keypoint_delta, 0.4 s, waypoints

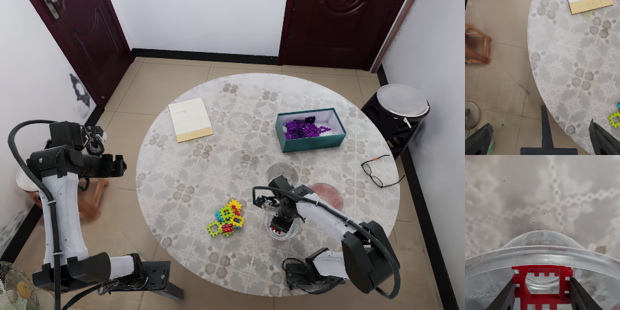R 166 926 314, -9 100 3, 49 1 87, 50. L -397 661 401, 1 88 47, 100 -3 4, 92. Camera 980, -1 83 56, 100 2 0

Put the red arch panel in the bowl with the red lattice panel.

R507506495512501509498500488 L500500500500499500500499500
